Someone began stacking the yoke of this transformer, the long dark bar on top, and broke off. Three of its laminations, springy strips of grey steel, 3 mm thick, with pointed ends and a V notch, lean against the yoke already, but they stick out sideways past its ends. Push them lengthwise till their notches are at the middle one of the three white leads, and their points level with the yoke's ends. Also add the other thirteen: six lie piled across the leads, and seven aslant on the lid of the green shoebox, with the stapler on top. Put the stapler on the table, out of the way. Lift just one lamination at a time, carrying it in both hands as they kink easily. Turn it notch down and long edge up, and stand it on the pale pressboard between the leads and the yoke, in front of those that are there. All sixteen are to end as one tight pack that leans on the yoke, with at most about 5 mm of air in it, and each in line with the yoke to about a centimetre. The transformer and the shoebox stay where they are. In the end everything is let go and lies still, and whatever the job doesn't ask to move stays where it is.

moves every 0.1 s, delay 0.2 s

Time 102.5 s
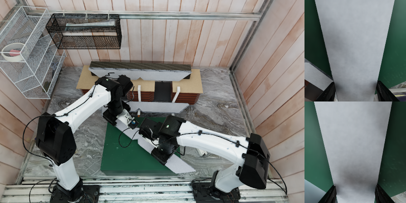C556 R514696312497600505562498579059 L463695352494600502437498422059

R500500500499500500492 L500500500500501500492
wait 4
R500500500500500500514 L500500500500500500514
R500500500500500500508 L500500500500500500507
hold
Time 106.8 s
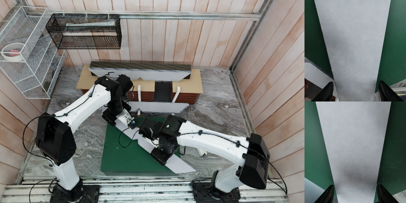C556 R514696312497600505561498579067 L463694352494600502435498424066

L500502499
L500502499
L499502499
L499502499
L499502498
L500502498
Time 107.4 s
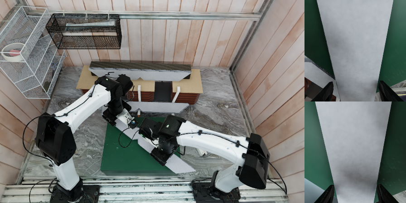C556 R514696312497600505561498579067 L463694352494600503436499423066

hold
hold
hold
L500499500
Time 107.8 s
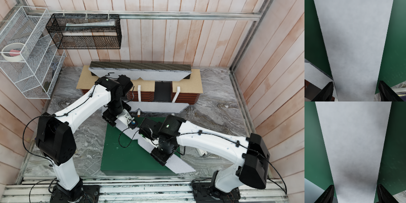C556 R514696312497600505561498579067 L463695352494600502436498423066

L500499500500502500500
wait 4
L500499500500500500500
L500499500500498500500
hold
hold
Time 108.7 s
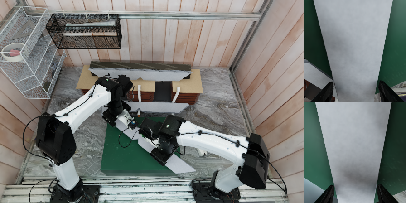C556 R514696312497600505561498579067 L463695352494600502436498423066

hold
hold
L500499500500500500500
L500498500500501500500
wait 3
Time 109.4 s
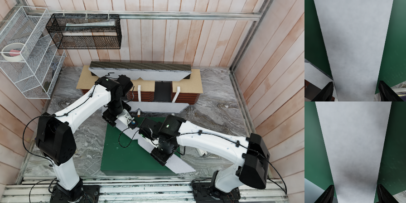C556 R514696312497600505561498579067 L463695352494600502436498423066

hold
hold
hold
hold
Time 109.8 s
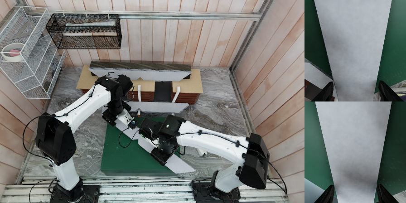C556 R514696312497600505561498579067 L463694352494600502436498423066

hold
R500500500500500500483 L500501501500501500484
R500500500500500500483 L500500501500501500484
R500500500500500500491 L500501500500500500491
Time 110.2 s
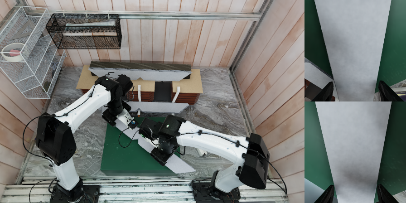C556 R514696312497600505561498579059 L463694352494600502436498424055

R500500500500501500492
R500500500500501500492
hold
L500500500
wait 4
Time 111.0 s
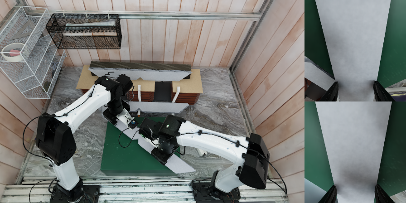C556 R514696312497600505562498579059 L463694352494600503435498424051

hold
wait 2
L500497501
L500494500500498500500
L499494500
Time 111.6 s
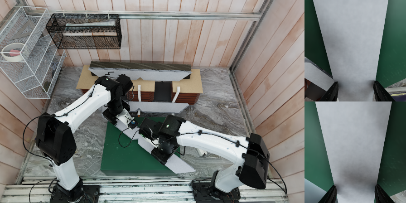C556 R514696312497600505562498578059 L463694352494600502435498424051

L499495499
L499497499
L499498499
hold
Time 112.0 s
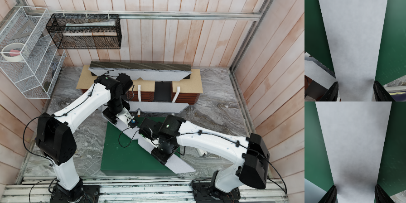C556 R514696312497600505562498578059 L463692352494600502436498423051

hold
hold
L500500500501499500522
L500501500501499500522
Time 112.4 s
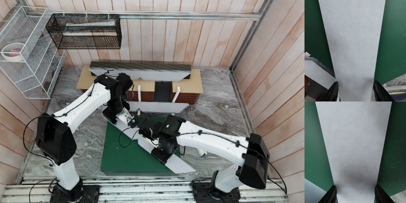C556 R514696312497600505562498578059 L463692352494600502436498423051

L500502500501499500513
L500503501
L500505500
L499506500
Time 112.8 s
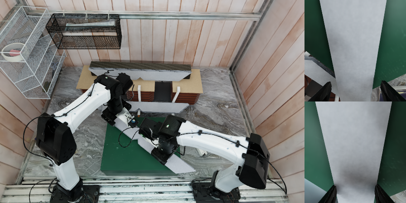C556 R514696312497600505562498578059 L463692352494600502437498422072

L499506500
L499505500
L499504500
L499505499
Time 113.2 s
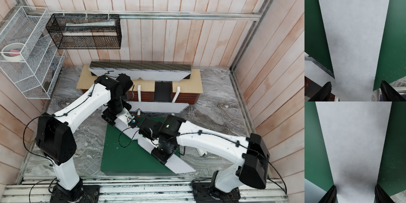C556 R514696312497600505562498578059 L463693352494600502437498422072

L499503500
L499503500
L499502500
L499503500
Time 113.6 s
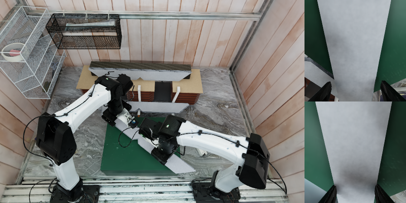C556 R514696312497600505562498578059 L463694352494600502437498422072

L499502500
hold
L500499500
L499500500
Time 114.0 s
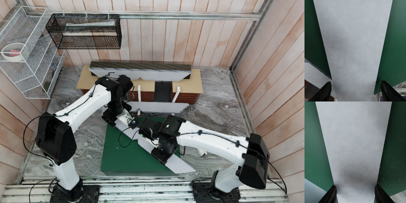C556 R514696312497600505562498578059 L463695352494600502437498422072

hold
hold
L500497500
L500497500
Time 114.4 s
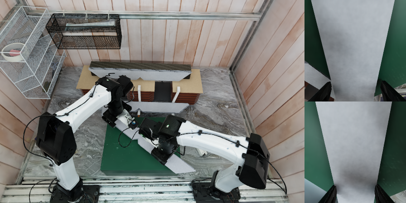C556 R514696312497600505562498578059 L463696352494600502437498422072

L499497500
L499497500
hold
hold
hold
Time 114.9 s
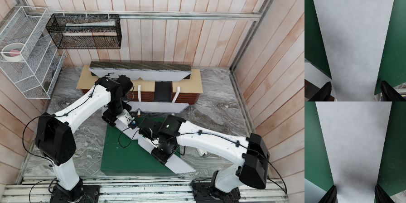C556 R514696312497600505562498578059 L463695352494600503437499422072

hold
L500500500499500501477
L500500500499500501477
L500500500499500501487
L500500500499500501491
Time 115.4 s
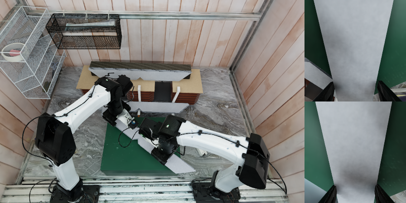C556 R514696312497600505562498579059 L463695352494600503437499422059

L500500500499500500491
L500501500499500500491
hold
hold
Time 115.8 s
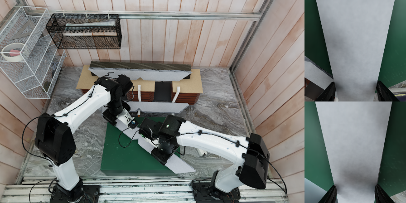C556 R514696312497600505562498579059 L463694352494600503437499422059

hold
L500502500
L500502500
L501502499
L501502499
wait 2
R501498500500499499490 L500499499
R502496500 L500497499
R508487507505497494490 L500488504504499497490
R513479515509496489490 L500479510508498493490
R517468529518493482490 L501467521516496487490
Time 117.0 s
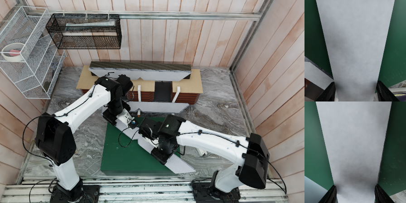C556 R514695312497600504562498579059 L463694352494600503437498423059

R520461542526490476490 L501454529524493481490
R517462553531487476490 L499449535529491479490
R514464558532485477490 L498452537530489478490
R509472568531483479490 L498463544530488479490
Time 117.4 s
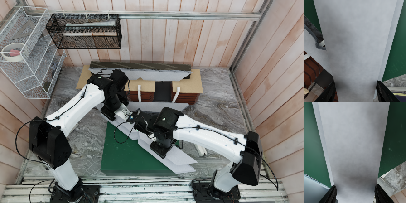C556 R515684322510597522557476579059 L462684360506598521442520421059

R504478577532481481490 L498471552531487480490
R502482584533480482490 L498474556532485480490
R498482588534480483490 L497473557534485481490
R496480589536480484490 L496469555536484482490
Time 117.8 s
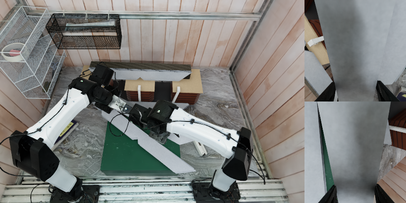C556 R516677341518586548540449576059 L459678372515587546457548423059

R494478590538481486490 L495464554538484484490
R492474591540482488490 L494461554539484486490
R491464590542482490490 L493459554540484486490
R490454586544482492490 L493456552541484487490
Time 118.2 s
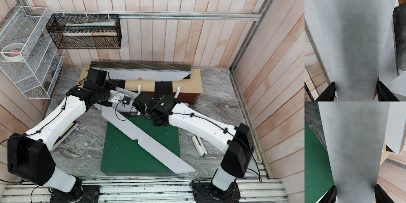C556 R517678366518568571521427565059 L455677386515570570476571434059

R490447582545482493490 L493456550541484488490
R491446579545482494490 L493459549541483490490
R492448578546481495490 L493461547541483491490
R493464574541483497490 L494471541537485493490
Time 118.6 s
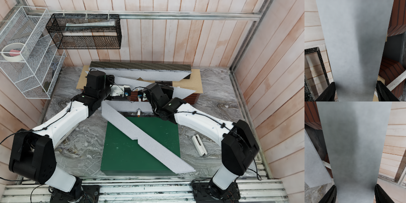C556 R517672389509541591507409541059 L453672400507545589491589456059

R495479571536484499490 L496479536533487496490
R498498555526489500490 L499496528524492498490
R499511536517494501490 L501509522515496499490
R498512518511497501490 L499513514509498500490
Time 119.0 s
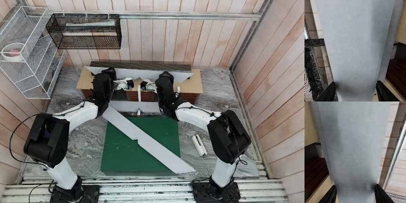C556 R518675411499519598500402519059 L453675413498523597498597477059

R498511510508499500490 L498513509506498500490
R499506507508499500490 L498508506506499501490
R499504506507499500490 L499506505505500501490
R499501505507499500490 L498503504505500501490
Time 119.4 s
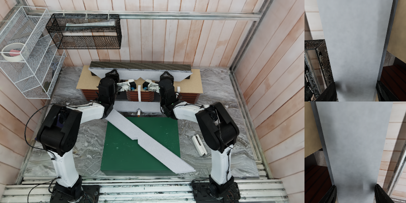C556 R518684416499518598500402518059 L453684416497521598498598479059

R499498505507498499490 L498501504505500501490
R499496504506498499490 L498499503504500501490
R498498503505498499490 L498500502503500501490
R498498502504498499490
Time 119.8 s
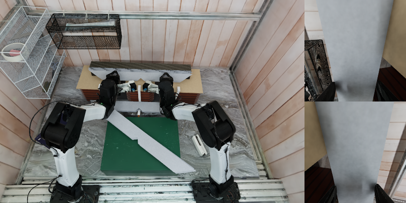C556 R518686417499516599500401516059 L453686418496520598498598480059

R498498501504498499490
R498498501504498499490
R498498501504498499490
R498498501504498499490
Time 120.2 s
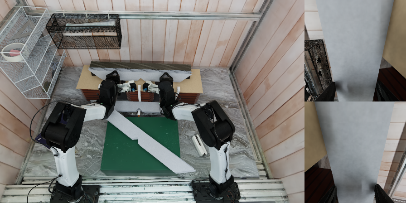C556 R518686417499516599500401516059 L453686418496519598498598480059

R498498501504498499490
R498498500503498499490
R499498500
R499498499
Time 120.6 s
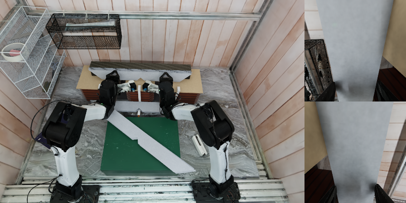C556 R518686418499514599500401514059 L453686418496518598498598482059

R499498500
hold
R501498500
hold
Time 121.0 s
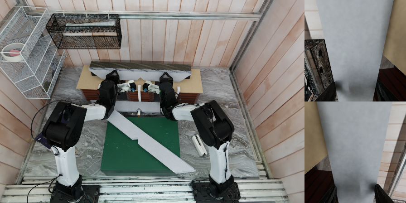C556 R518686418498513599500401513059 L453686418496517598498599483059

hold
hold
hold
R501498500500501499533 L501501499499500501532
R500498500500501499533 L501501499499500501532
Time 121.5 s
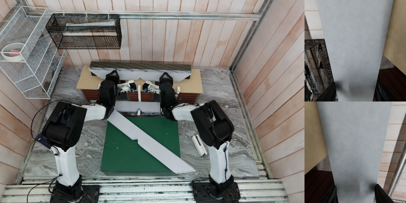C556 R518686418497513599500401513059 L453685418496517598498599483059

R500500500500501502521 L500497500501500499522
R501501500499501505500 L501488502504499497500
R501502500499501505500 L501487502505499496500
R501502500499501505500 L501487502505499496500
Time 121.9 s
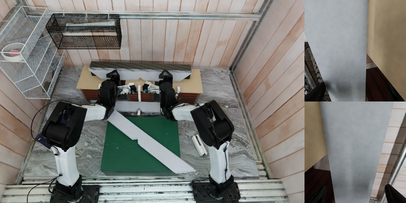C556 R518685418497512599494401512090 L452689417496522597493597478089

R500502497499501505500 L500487500505499496500
R500502495499501503500 L500488497504499497500
R500502490 L499490492503499497500
R501501485 L498492486503499498500
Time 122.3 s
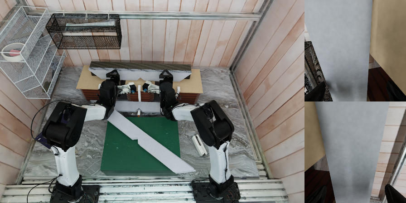C556 R518685418497512599498401512090 L453688418496521598495598479089

R499496482498500501500 L497486485502499498500
R498486482498500502500 L499480485501499498500
R499473471493503503500 L501474480495502498500
R500468459488506503500 L502476472487504499500
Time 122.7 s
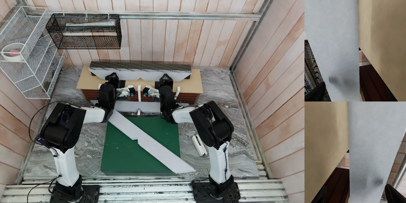C556 R518690413498518598497402518090 L451688413496522597495597477089

R501471445480509503490 L502481465478507500490
R503480436473512503490 L504488461471510502490
R508491432467514502489 L506497459466512504488
R511494430465516501494 L507500458464513505494
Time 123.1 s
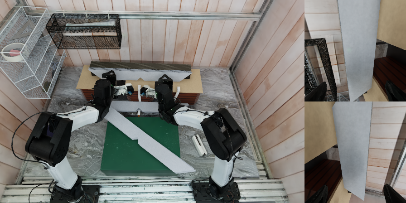C556 R515680400500529596503404529081 L452679405501534594494594466081

R516502422464517501495 L507509453463514506495
R519508415463518501500 L506515448462515508500
R520512408464519502500 L506520443462516510500
R521512406464520503500 L506520440463517511500
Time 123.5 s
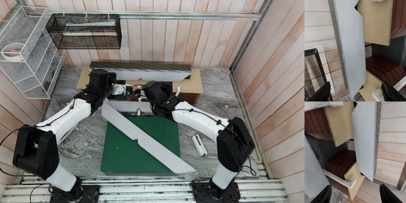C556 R512677382508557582514418556074 L455675396510560580485580442074

R519512406465520505500 L506519438465518512500
R518511406465520507500 L506519438465518513500
R515511407466519508500 L509521437465519515500
R513509407467519509500 L510523437465519516500
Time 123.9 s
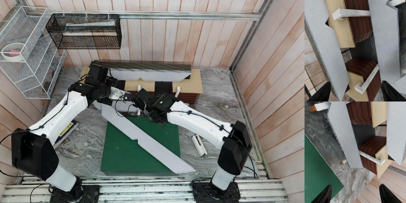C556 R513681358513580559529440574073 L456677382513581557469558425074

R510504410468519512500 L508524436465518517500
R509500413470519514500 L506522437466517518500
R511504423471516513500 L503521443468514518500
R511508431472514512500 L501520449471512518500
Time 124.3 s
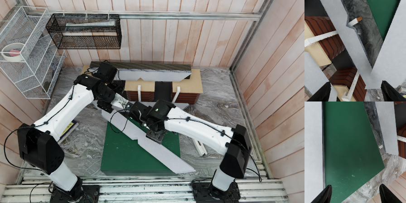C556 R511686334508594533548468582073 L461682367509595530449530419074

R509507448477510509500 L496517459476509516500
R506505461482507507500 L493513468481506514500
R504500474488504505500 L491506477487504510500
R505497481492502503500 L492502483491503507500
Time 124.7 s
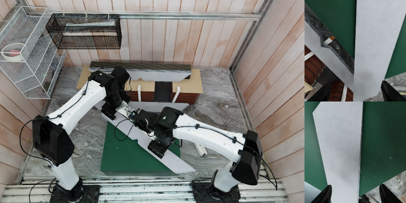C556 R513690319500599512560491580073 L464687357499600509440507421074

R506495486495500501500 L493501487493502505500
R507494489496499500500 L494501489494502505500
R508495490497499499500 L495501490494502504500
R509495490497499499500 L495501491495502504500
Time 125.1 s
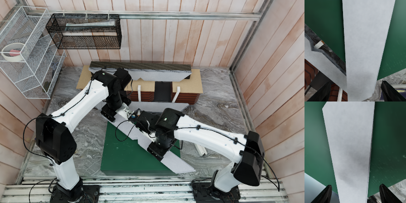C556 R512691317497600508562496579073 L464688355497600506439503421074

R509495491497499498500 L496501491495502504500
R508497492498499498500 L496501493496502503500
R506499495498499498500 L498501495498501502500
R503500497 L498501498
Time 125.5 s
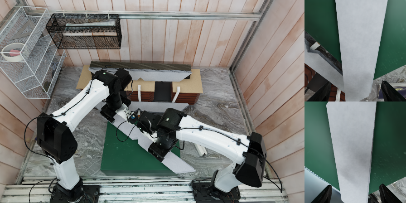C556 R513689315497600506561498579073 L463688354494600502438498422074

R502501499
hold
hold
hold
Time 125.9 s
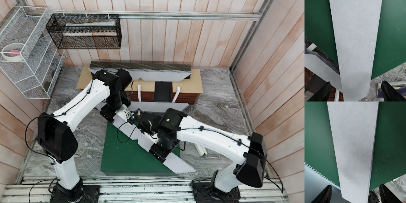C556 R514689314498600504561498579073 L462688353493600502438497422074

hold
hold
hold
hold
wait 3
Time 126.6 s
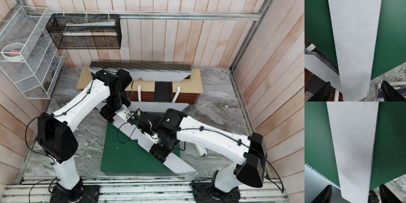C556 R514689314498600504561498579073 L462688353493600501438496422074

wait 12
R499505501500501500500 L500504501
R498510501 L499509501500501499500
R497513500501502500500 L499512502
R495513501 L499511504502502499500
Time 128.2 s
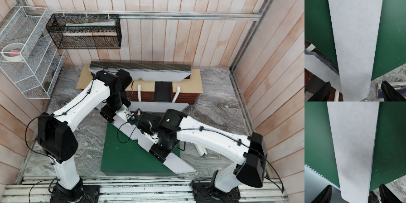C556 R514691314498600505561498579073 L462690353492600501438496422074

R495510502501502502500 L501507505503502498500
R494508501 L501505504503502498500
R496507500 L501502504502501498500
R496505501 L501501504
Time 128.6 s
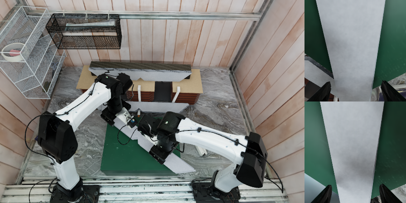C556 R514694314498600505561498579073 L462694353492600501436496423074

R497503500 L501500503
R497502500 L500501502
R498502500
R499502499 L500501501
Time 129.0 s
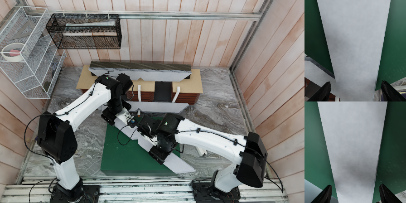C556 R513696314497600505561498579073 L462694353493600502436497423074

R499503499 L500501501
R499503499
R499502499
R499500500
